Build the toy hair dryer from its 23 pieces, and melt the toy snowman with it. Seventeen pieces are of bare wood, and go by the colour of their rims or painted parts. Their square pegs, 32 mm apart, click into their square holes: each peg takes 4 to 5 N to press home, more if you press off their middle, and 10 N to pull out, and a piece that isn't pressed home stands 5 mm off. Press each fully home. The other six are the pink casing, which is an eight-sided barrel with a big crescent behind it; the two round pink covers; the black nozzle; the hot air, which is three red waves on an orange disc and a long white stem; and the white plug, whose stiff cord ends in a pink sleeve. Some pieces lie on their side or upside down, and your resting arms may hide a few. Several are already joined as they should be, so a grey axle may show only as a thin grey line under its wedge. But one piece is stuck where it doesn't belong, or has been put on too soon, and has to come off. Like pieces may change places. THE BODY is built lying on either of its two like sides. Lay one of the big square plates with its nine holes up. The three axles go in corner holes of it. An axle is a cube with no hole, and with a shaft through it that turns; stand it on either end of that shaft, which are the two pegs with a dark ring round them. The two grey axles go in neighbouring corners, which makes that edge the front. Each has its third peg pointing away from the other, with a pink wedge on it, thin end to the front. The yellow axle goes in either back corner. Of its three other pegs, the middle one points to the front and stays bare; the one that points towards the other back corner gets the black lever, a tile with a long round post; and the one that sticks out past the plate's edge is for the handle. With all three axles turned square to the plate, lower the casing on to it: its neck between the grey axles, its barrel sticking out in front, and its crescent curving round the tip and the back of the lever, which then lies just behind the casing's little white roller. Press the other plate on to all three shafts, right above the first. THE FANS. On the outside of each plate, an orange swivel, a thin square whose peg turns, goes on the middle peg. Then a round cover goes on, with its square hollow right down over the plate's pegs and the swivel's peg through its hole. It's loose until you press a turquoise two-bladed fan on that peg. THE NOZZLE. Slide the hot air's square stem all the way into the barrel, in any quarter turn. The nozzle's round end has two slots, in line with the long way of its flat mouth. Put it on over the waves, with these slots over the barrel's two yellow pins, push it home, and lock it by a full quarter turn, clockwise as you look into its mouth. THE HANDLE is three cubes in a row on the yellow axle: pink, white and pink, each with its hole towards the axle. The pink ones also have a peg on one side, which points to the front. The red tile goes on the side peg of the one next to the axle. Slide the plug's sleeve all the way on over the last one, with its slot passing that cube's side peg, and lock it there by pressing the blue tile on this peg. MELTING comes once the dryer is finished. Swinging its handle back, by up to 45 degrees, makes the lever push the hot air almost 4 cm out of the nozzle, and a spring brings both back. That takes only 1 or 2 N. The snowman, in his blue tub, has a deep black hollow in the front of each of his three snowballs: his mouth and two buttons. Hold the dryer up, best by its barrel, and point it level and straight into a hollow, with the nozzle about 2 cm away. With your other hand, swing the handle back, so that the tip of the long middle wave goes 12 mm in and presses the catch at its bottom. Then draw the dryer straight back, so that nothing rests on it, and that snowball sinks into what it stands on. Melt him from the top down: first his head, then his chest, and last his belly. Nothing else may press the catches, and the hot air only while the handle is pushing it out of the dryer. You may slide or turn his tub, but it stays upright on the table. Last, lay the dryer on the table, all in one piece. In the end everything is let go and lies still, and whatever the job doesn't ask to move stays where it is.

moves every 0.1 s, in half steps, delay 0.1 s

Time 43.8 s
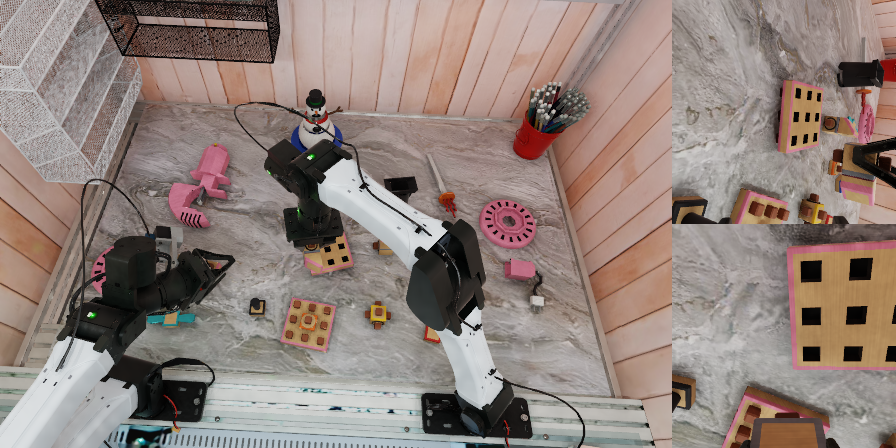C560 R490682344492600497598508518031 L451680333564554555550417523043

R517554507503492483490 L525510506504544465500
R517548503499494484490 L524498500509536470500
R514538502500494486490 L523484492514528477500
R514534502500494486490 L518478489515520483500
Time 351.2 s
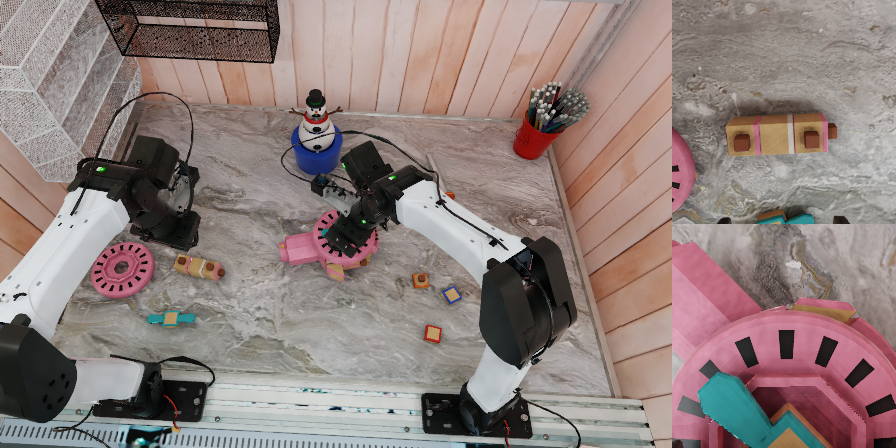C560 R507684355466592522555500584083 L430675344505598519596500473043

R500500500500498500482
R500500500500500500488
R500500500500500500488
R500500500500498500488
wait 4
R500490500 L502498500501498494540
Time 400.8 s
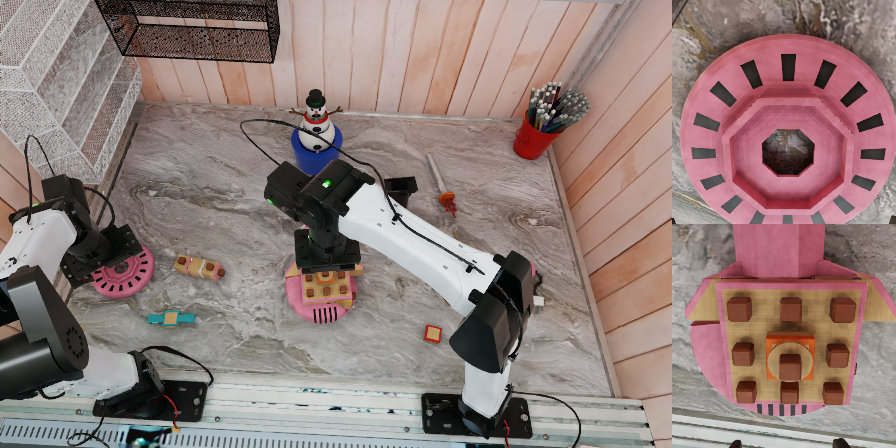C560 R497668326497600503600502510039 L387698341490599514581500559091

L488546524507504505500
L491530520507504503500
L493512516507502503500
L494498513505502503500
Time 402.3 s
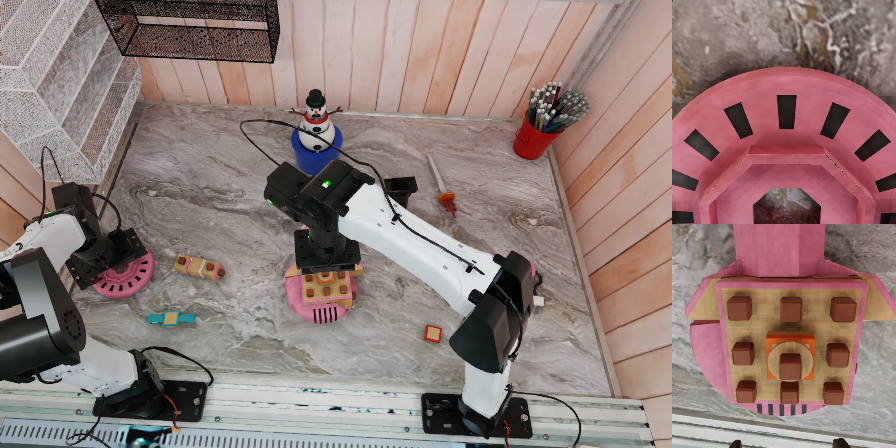C560 R497668326497600503599502510039 L386706344488598516581500559091

L501498504
L501496504502502500466
L501496504502502500466
L501496504502500500482
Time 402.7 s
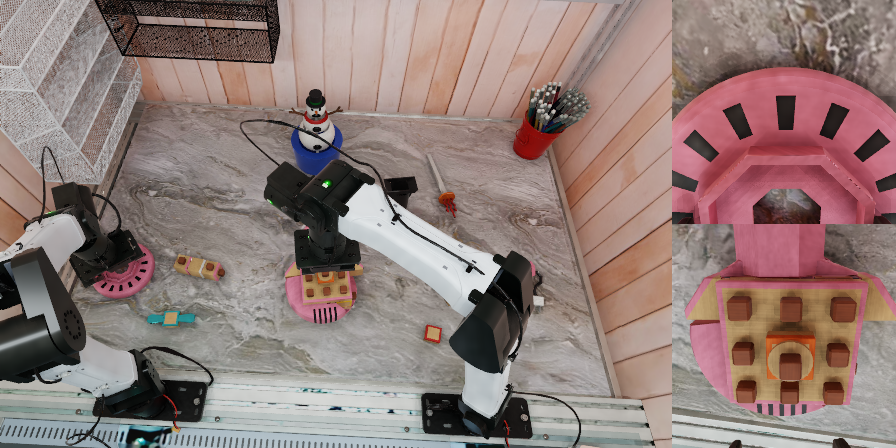C560 R497668326497600503599502510039 L385706344488598516581500558072

L501498504502500500489
L501498504502500500489
L500498502502500500489
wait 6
R504500499494506501500 L502486502
R510500498490512504500 L502476502
R522498496477530508500 L504448499
R532496495466544514500 L506422499
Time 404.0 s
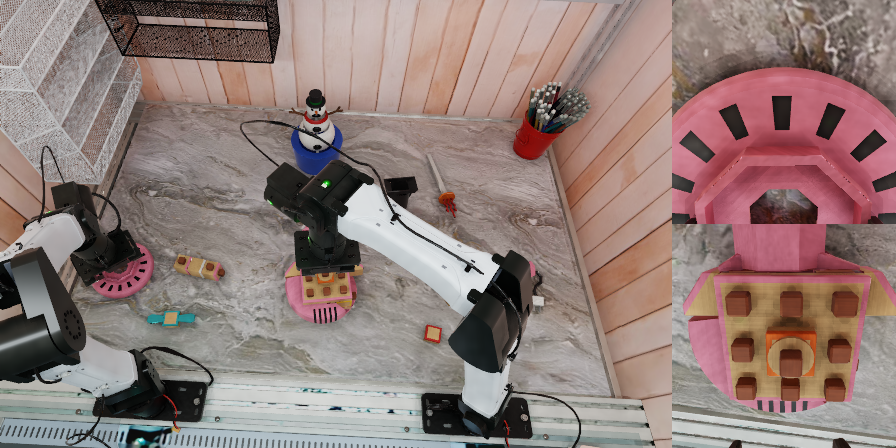C560 R497669325497600501600503508039 L385705344488598516581500558069

R548496494449564521500 L529414493502510500490
R554494487439576525500 L552420483500516498490
R553486477432582530500 L593440466495530497490
R548474471433586534500 L619450459491540497490
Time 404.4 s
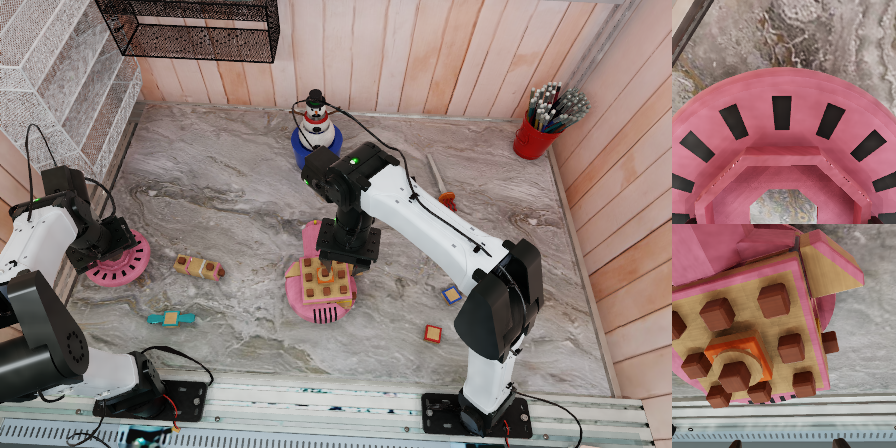C560 R506672326488597479597507475039 L389693345488597521584499554069

R544464470433586536500 L640450453493548497490
R540460473433588538500 L647452448491550497490
R536464471431586534500 L649452444491548497490
R531470470430586530500 L645448445492546499490
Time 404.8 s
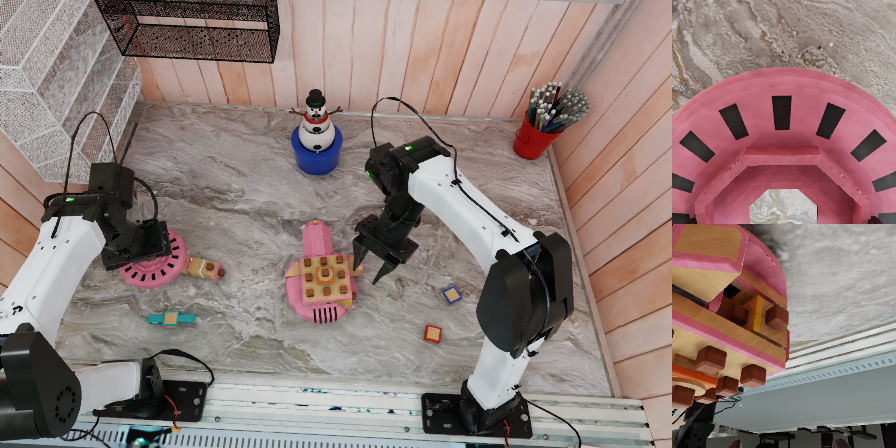C560 R518673324458580457570499429039 L417683340497597523598499520069

R525476467427584525500 L639444449494544501490
R522478466426584521500 L636442452496542501490
R520484466424582517500 L634444452496540503490
R519488468422582516500 L632448455494540503490
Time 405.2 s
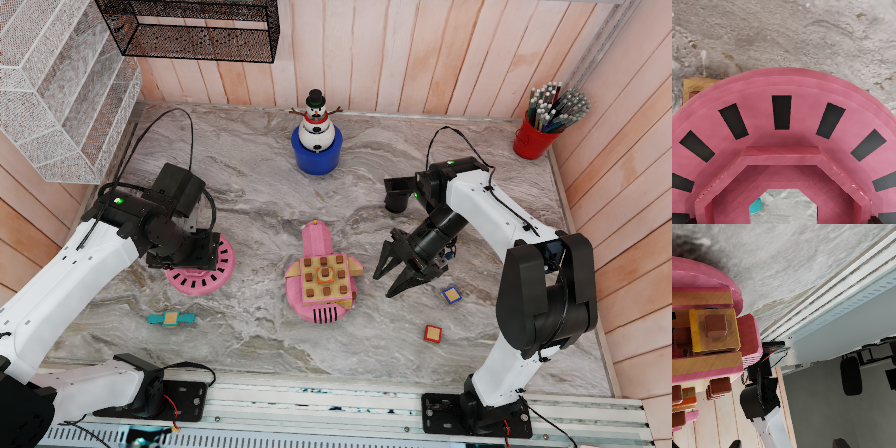C560 R524675318436561453540475412039 L440675334505597523600497491069

R518490473422582516500 L631452459495540505490
R519494479420582518500 L629450461495540507490
R521494482422584520500 L629450461497542507490
R522496484421584522500 L630450463499542506490
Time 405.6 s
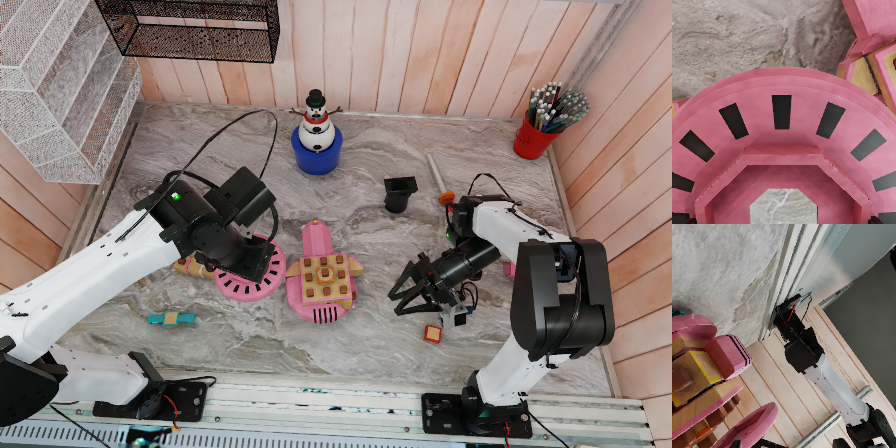C560 R529679311416539462507438422039 L466666328511597520593497462069

R524498486421582524500 L612456466499538506490
R514490500448558519500 L561474477497522507490
R506484511472534513500 L514492487497510509490
R499482518489518508500 L483502495497502509490
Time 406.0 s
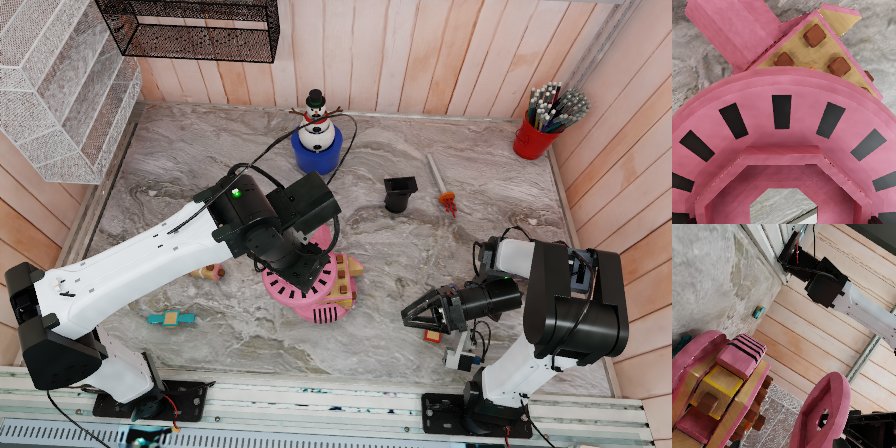C560 R533681307403521485489414449039 L485660323516597518583497444069

R498484514493512505500 L483500497497500509490
R500486510492510503500 L488500500
R499486508492508503500 L490498500
R499486506492508503500 L492498501
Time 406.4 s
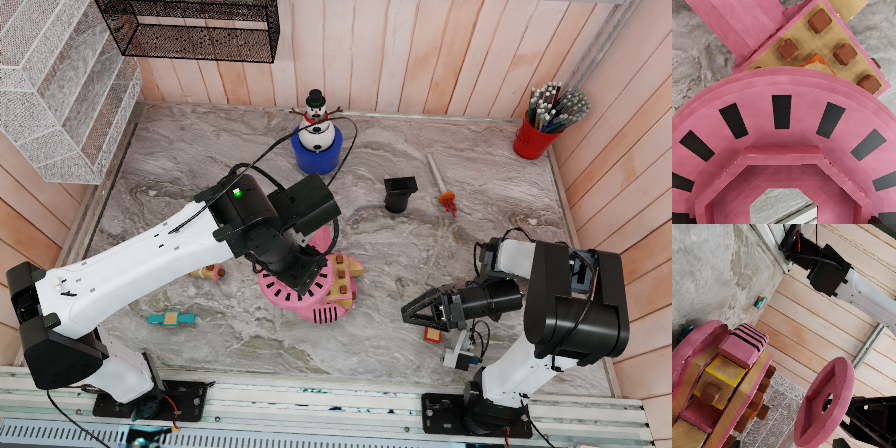C560 R533681308403520487489414450039 L484660322514598516582498443069

R499484506492508503500 L492498501
R501484506492508503500 L494500503
R501484506494506503500 L494500503
R499484506494506503500 L494500503
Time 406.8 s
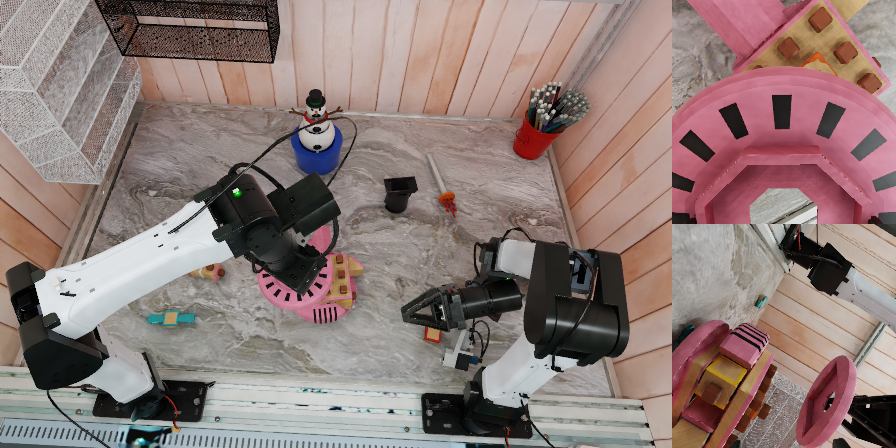C560 R533681308403520487489414451039 L484660322514598516582498443069

R499484504494506503500 L494500503
R501484506494506503500 L494500503
R501484506494506503500 L494500503
R501484506494506503500 L494500501
R499484504494506503500 L494500501
R499484504494506503500
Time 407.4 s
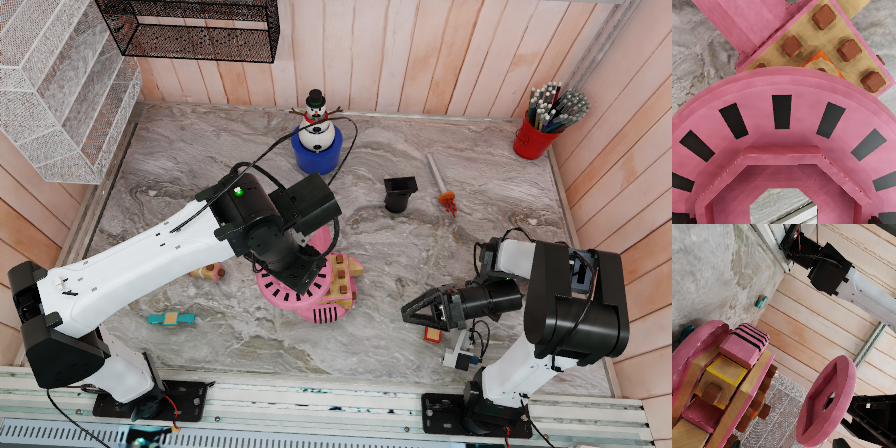C560 R533681308403520487489414451039 L484660322512598516582499443069

R499484504494506503500
R501484506494506503500
R501484506494506503500 L516512511502502498490
R501486504494506503500 L552544532505508493490
R499486504494506503500 L586576550508514488490
R499486504494504503500 L590582551508516486490
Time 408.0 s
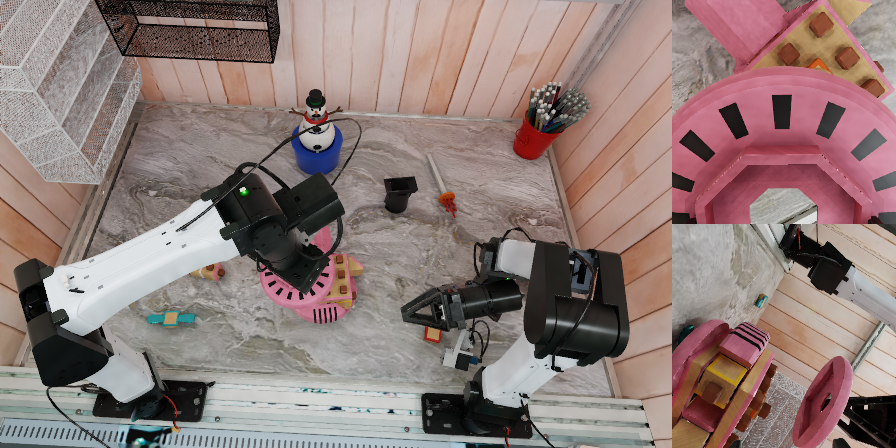C560 R533681308403520488488414451039 L488664325513598517581499441069

R498486502496504503500 L565558535506512489490
R500486502496504503500 L540522521506508489490
R501486504496504503500 L524500510504504489490
R501486504496504503500 L513500504501502492490
